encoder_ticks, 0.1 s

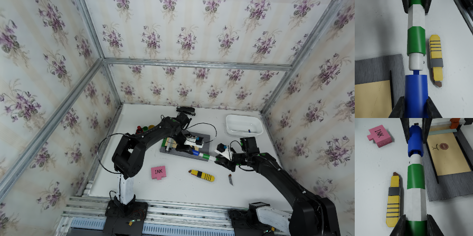R joints 11 71 42 -32 -41 -49, 243 -139 135, 23 72 -66, 95 -30 0, 24. L joints -33 110 88 -54 37 68, 285 -2 134, -18 -61 -77, -96 28 1, 26. Camera -127 58 889, 65 4 -76, 7 -100 1
2175,2852,2522,1686,1578,1490,24,1669,3305,3046,1432,2474,2826,26

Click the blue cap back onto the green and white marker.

2175,2852,2522,1686,1578,1490,13,1666,3306,3044,1439,2479,2824,20
